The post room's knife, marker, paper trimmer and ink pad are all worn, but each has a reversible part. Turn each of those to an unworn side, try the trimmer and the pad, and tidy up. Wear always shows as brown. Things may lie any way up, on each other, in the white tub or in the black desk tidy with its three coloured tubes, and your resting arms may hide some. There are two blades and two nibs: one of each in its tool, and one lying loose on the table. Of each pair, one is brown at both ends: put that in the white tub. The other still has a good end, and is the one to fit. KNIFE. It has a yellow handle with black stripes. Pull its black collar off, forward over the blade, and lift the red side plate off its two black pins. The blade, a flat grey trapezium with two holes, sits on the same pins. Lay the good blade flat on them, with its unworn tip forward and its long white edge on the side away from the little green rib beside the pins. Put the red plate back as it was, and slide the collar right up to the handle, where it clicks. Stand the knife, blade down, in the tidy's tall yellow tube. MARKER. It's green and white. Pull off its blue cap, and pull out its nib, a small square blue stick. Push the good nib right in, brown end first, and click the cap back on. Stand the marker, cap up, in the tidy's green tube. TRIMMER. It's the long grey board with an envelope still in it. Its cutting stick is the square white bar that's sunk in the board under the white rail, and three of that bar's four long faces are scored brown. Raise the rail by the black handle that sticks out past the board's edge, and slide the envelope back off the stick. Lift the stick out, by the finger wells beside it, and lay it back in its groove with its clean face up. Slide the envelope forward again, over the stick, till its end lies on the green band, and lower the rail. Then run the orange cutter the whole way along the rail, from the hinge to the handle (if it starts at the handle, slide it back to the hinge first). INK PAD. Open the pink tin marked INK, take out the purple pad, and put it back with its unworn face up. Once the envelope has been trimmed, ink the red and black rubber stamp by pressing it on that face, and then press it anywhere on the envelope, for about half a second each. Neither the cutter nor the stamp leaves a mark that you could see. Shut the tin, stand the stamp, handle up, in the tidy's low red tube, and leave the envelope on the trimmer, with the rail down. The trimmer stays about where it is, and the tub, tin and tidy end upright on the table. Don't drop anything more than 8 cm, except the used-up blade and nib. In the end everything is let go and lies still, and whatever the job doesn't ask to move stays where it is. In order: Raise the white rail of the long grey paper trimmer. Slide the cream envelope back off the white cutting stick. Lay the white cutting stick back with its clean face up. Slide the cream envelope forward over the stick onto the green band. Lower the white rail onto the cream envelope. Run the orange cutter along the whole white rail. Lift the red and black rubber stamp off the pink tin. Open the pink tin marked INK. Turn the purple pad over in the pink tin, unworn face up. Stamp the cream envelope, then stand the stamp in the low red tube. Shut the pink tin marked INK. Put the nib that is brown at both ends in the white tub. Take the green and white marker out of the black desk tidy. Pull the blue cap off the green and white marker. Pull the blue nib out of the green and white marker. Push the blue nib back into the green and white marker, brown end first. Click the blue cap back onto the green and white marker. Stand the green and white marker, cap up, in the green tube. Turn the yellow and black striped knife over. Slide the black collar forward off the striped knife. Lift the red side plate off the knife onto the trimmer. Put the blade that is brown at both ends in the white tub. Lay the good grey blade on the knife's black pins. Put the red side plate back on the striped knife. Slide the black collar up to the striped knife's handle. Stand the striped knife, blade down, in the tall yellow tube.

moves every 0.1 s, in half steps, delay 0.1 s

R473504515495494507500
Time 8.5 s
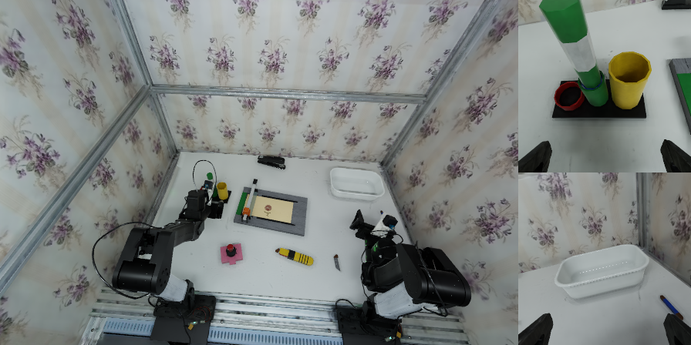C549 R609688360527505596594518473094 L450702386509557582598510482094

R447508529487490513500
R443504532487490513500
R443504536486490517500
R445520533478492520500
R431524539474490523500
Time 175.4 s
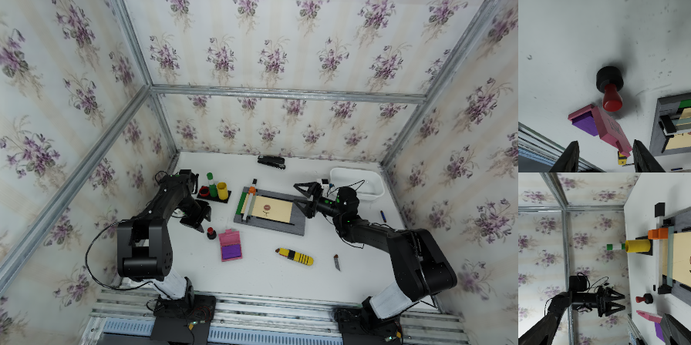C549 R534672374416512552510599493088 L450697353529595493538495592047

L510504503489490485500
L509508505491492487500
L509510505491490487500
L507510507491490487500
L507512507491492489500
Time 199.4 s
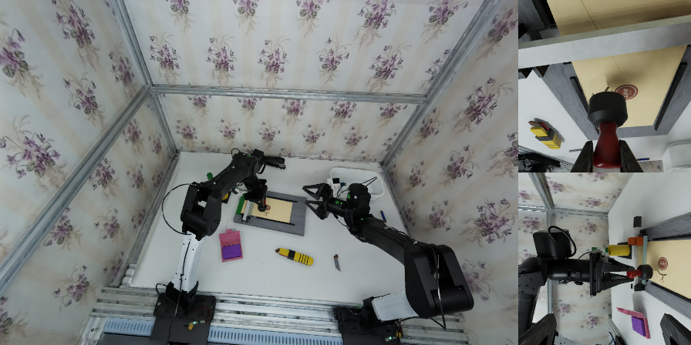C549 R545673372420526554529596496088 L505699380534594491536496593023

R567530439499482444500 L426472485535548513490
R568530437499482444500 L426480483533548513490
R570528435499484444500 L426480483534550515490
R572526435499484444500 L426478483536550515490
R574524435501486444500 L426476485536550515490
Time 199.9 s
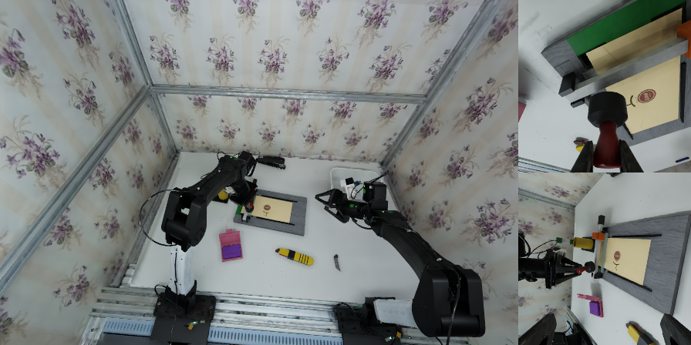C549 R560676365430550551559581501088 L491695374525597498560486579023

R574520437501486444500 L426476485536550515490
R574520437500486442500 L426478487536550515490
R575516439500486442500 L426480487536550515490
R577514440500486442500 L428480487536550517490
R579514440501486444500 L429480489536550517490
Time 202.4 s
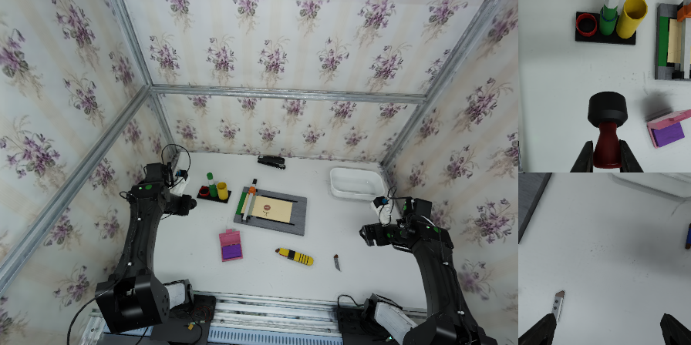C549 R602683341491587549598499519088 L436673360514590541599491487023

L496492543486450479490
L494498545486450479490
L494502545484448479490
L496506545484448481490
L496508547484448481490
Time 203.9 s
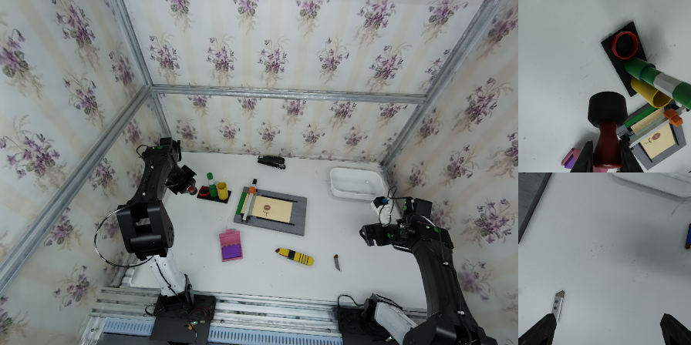C549 R602683341491587549598499518088 L434681385519596520561472574023

L496526543482448476490
L498528542482448476490
L498530540480448476490
L500532538480448476490
L502534540480448476490
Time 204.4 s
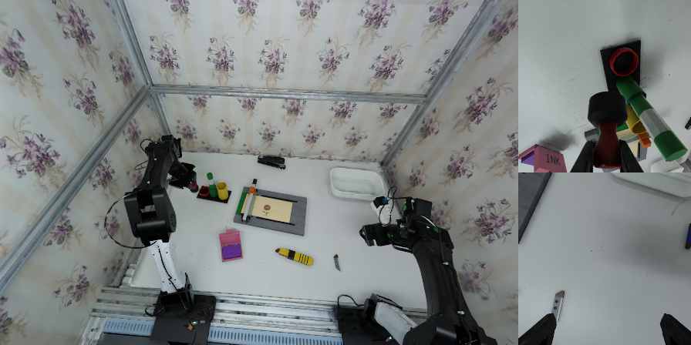C549 R602683341491587549598499518088 L433686394525595516532476592023

L502536538480448476490
L502536538480448476490
L502536538480448476490
L503536534480450476490
L503534530480456478490
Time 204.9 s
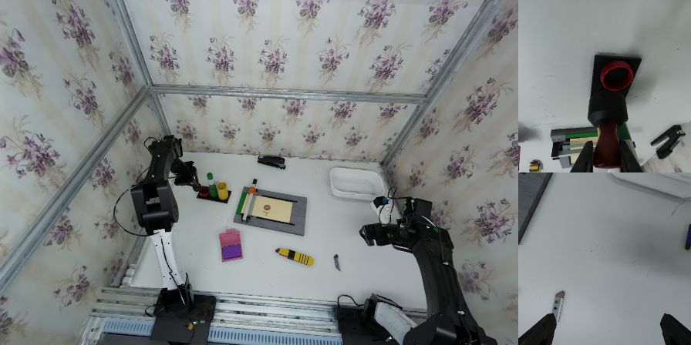C549 R602683341491586549598500519088 L434693402532594514501485599023

L504528522484464481490
L506524518487470485490
L507522513489476487490
L505520516493480489490
L507522515493482489490
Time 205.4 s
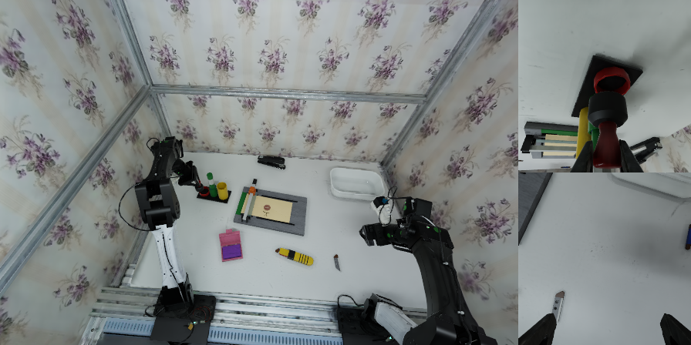C549 R602683341491586549598500519088 L434698406537592513481494598023

L507522513493484489490
L507522515495484488490
L507520515495486490490
L507516513497490492490
L505512510499494494490
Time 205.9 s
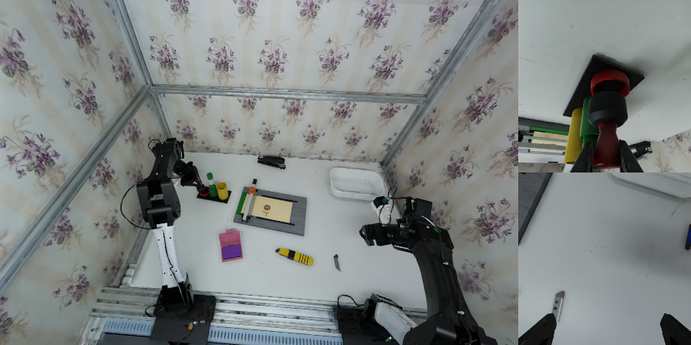C549 R602683341491586549598500519088 L435700408539591513472499596023

L505510508499498494490
L507508505
L504508504
L506508503
L504508504
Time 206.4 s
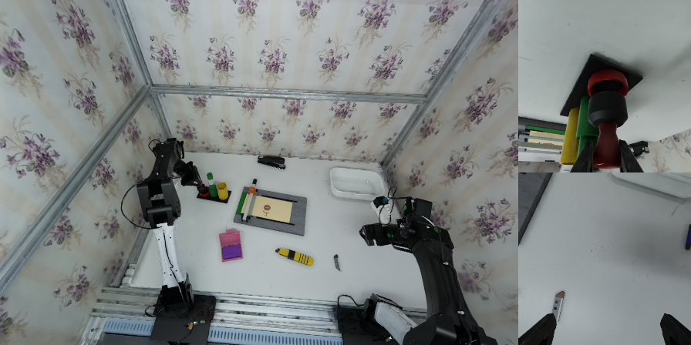C549 R602683341491586549598500519088 L435701408540591513471499596023

L502506502
hold
hold
hold
hold
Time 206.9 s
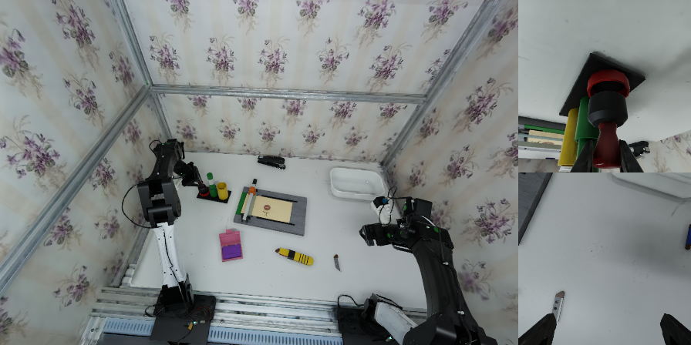C549 R602683341491586549598500519088 L436702409541590513471500596023

L502502502
L506508503
L511510505
L511512505498500502490
L508512501
L508512499
L504508500
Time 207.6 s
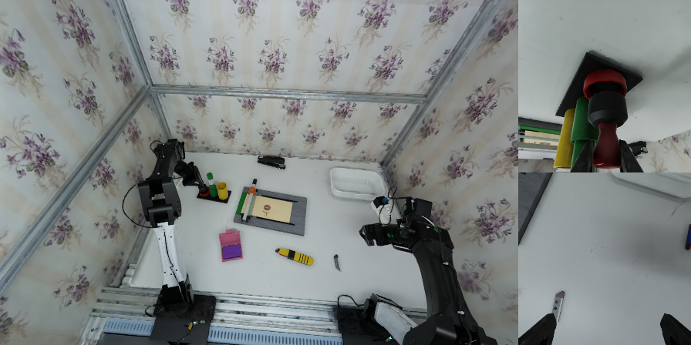C549 R602683341491586549598500519088 L436702410541590514470500595023

L502506500
L502506500
L502504500
hold
hold
hold
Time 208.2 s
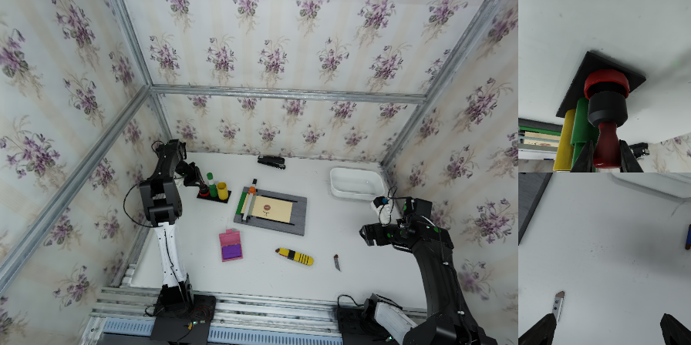C549 R602683341491586549598500519088 L437703410541590513470500595023

hold
hold
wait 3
L502508500
L506516499498500498490
L506516499
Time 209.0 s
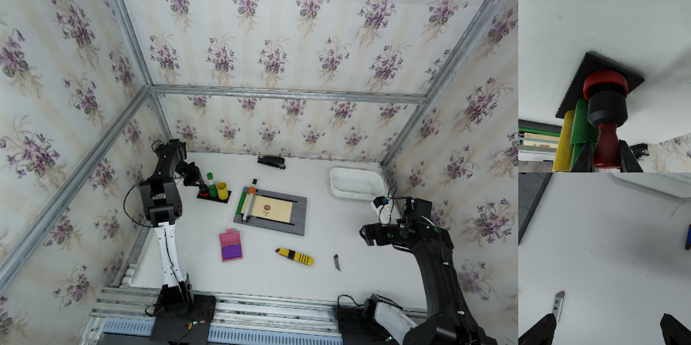C549 R602683341491586549598500519088 L437703410540591513470500595023

L506520497
L504522496494500499490
L504522496
L504526496494502499490
L504522498
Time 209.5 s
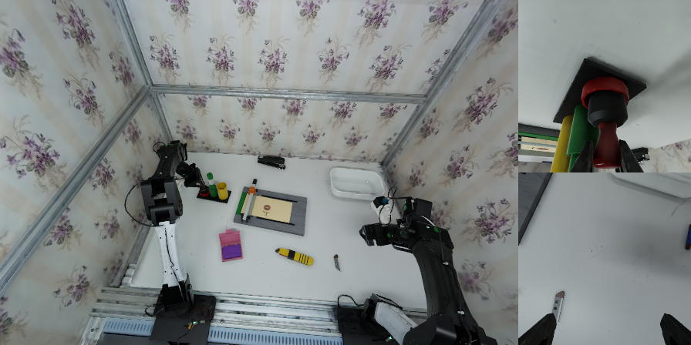C549 R602683341491586549598500519088 L437706410541591511470502595023

L504516500496502498490
L504508500
L504504500
L504500496
L504502496
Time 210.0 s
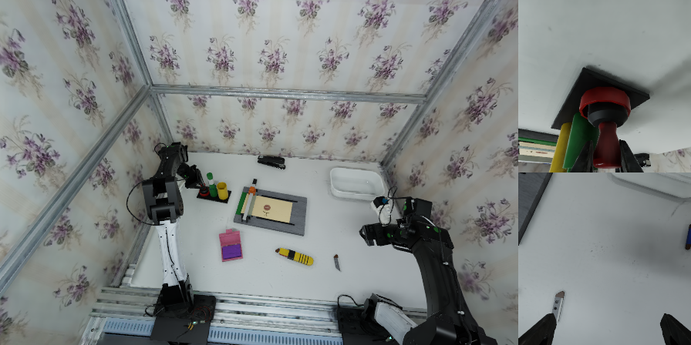C549 R602683341491586549598500519088 L437709410541591510470503595023

L504502496
L504502496
L504500496
L504500496
L504502496
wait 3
L502502498500500500531
L502500498500500500531
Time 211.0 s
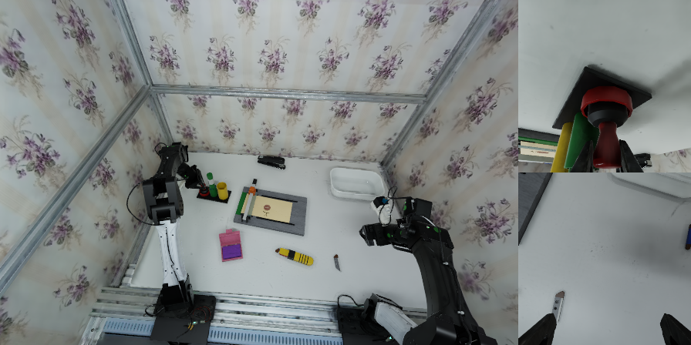C549 R602683341491586549598500519088 L437709410541591509470504595027

L500502498500500500521
hold
hold
hold
L492482499
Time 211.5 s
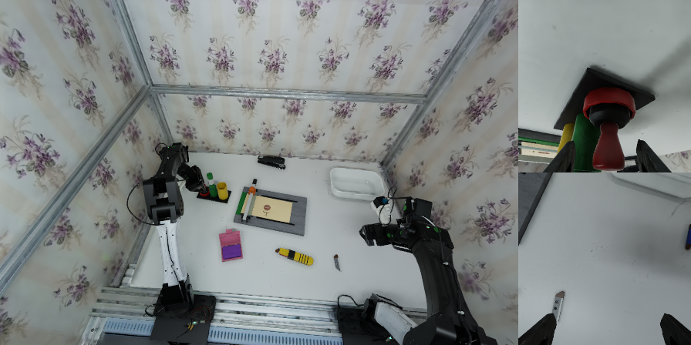C549 R602683341491586549598500519088 L437709410541591508470505595053

L484466500
L480446498
L476428500
L471420495
L471422489
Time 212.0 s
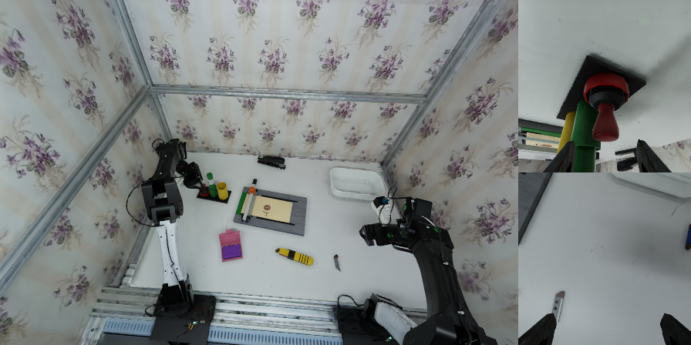C549 R602683341491586549598500519088 L436702410541591510471502596053

L480452484494498499500
L488482481492498499500
L496504480490500497500
L497508488492500499500
L495506492
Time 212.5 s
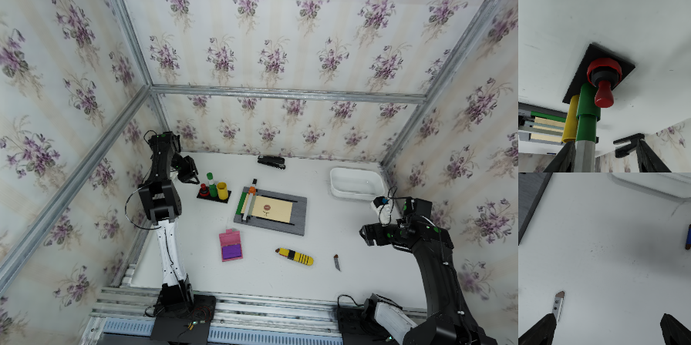C549 R602683341491586549598500519088 L433694409541591511471502596053

L496504496
L494498501
L494494503
L494496503
hold
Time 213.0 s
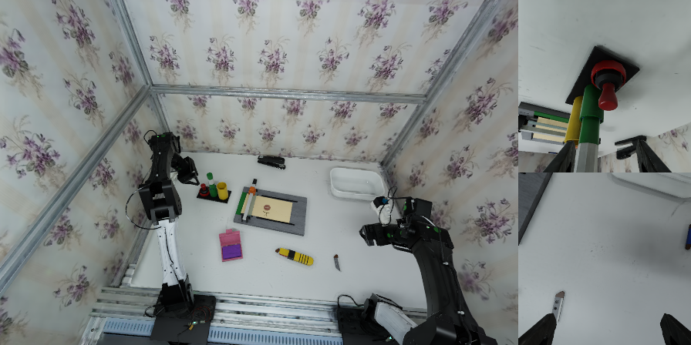C549 R602683341491586549598500519088 L433694409541591509471504596053

hold
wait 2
L502498478502504502500
L504492457504508504500
L506482439509512505500
L501450450521514510500
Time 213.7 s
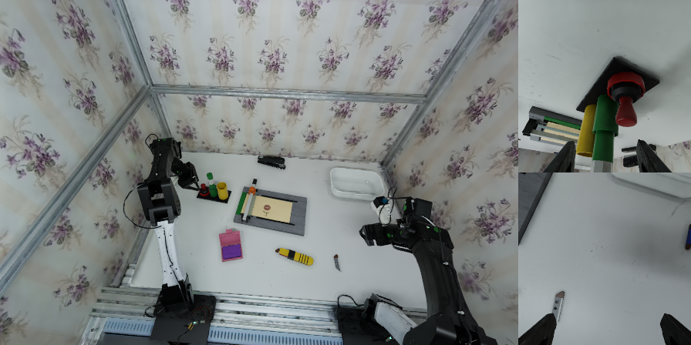C549 R602683341491586549598500519088 L434699402542591502473511596053

L510446461528526515500
L523460466528536517500
L539484462522544520500
L548496459518548522500
L550494459520550522500
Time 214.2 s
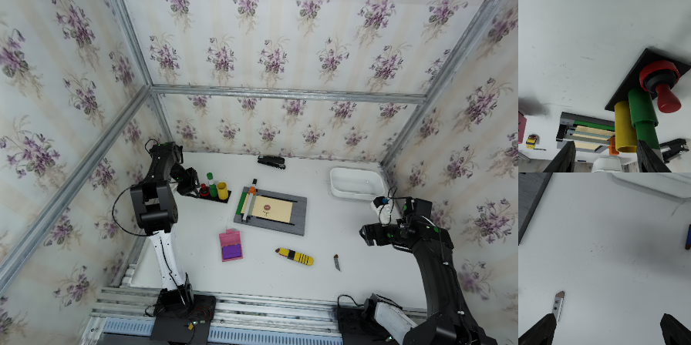C549 R602683341491586549598500519088 L438696391538593501489503599053

L545488462522550522500
L541484462522550522460
L539486462522550522460
L540492460520550522466
L540494458520548522486
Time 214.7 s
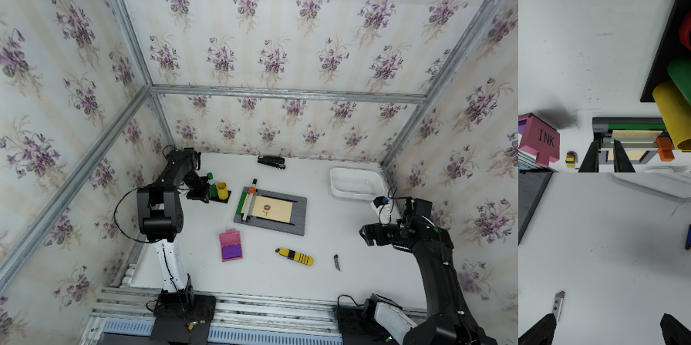C549 R602683341491586549598500519088 L449697381528596495521499598008

L540492460520548522500
L540492460522548522500
L541492462522548522500
L538494460520548522500
L522490480518534516500
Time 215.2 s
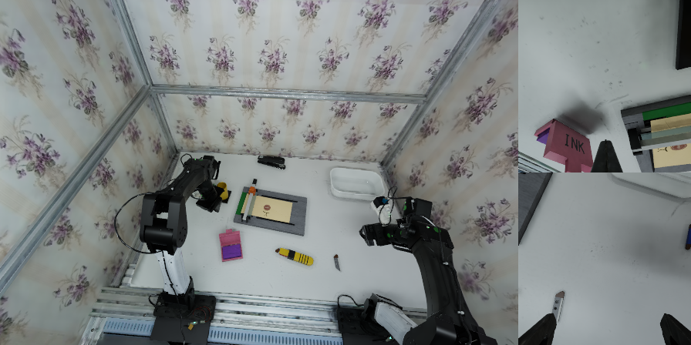C549 R602683341491586549598500519088 L460699370515599493551498586000

L518492482517530514500
L517492484517526512500
L518492478517528512500
L517488486517522510500
L511486493517518508500
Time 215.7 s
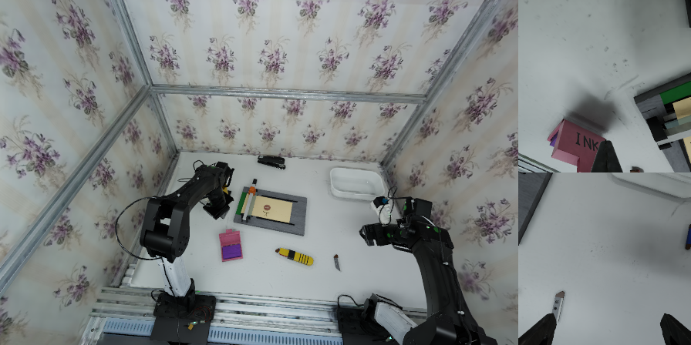C549 R602683341491586549598500519088 L466701364507600494567500574000

L508488495515516509500
L507490493515514509500
L509490491513514507500
L509488493513514507500
L508486495515514507500
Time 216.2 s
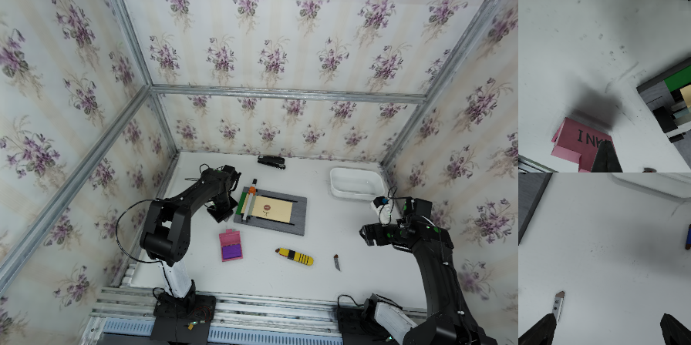C549 R602683341491586549598500519088 L468701361503600495574501567000

L507488493515514507500
L504488496513510505500
L500486502512506503500
L497486506512504503500
L497486506512502503500
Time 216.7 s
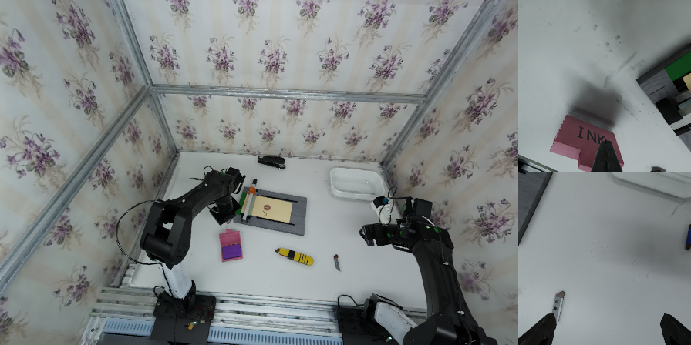C549 R602683341491586549598500519088 L470701359501600496578502563000

L497486506512502501500
L497486506512502501500
L498488504510502501500
L498492504506502501500
hold
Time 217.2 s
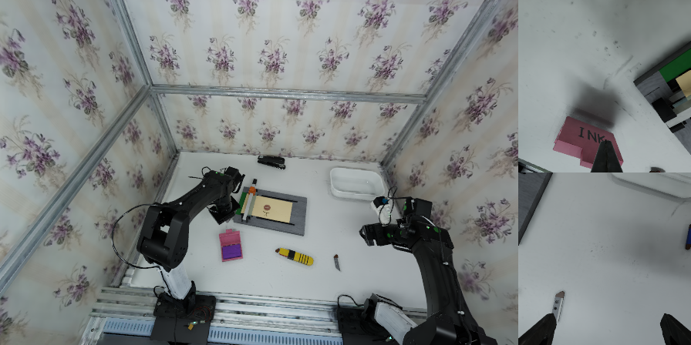C549 R602683341491586549598500519088 L470700360500600500578499562000

hold
hold
hold
L502522498
L504544500
L505548491
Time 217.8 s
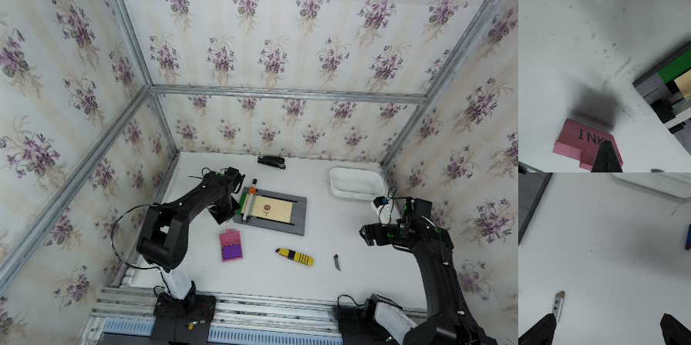C549 R602683341491586549598500519088 L469701360500600501579499562000

L509542489
L512514479
L513488471
L512474459
L511470449
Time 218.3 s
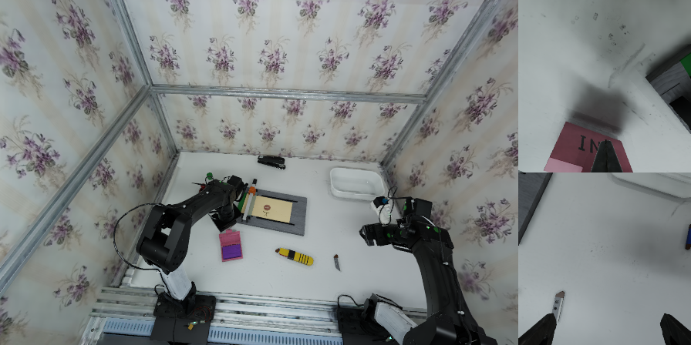C549 R602683341491586549598500519088 L471705355500600501580500559000

L506482435498494498500
L505494429494494501500
L503506429492494501500
L504514433492492501500
L504520441494492501500
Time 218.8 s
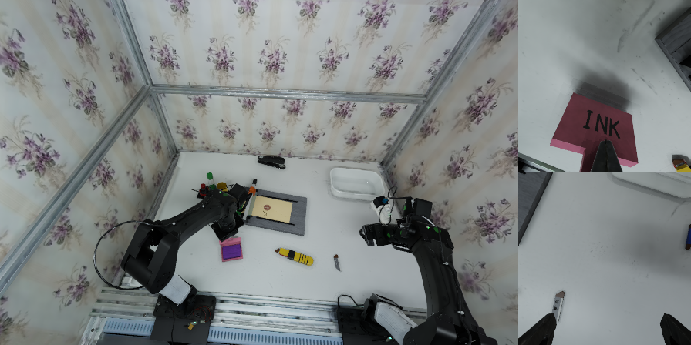C549 R602683341491586549598500519088 L474703344501600503581498558000

L507522449496490500500
L508524459498492498500
L509526465498490498500
L507528471500492498500
L510530477500492498500
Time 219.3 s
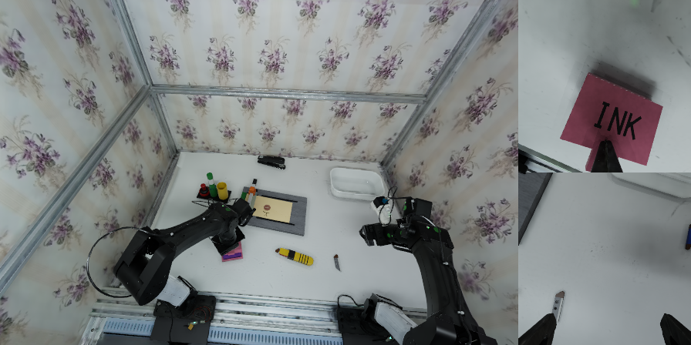C549 R602683341491586549598500519088 L474708334499600501581500558000

L508530483500492496500
L509530489500492496500
L507528493500492496500
L510526495500494496500
L508518497500494498500
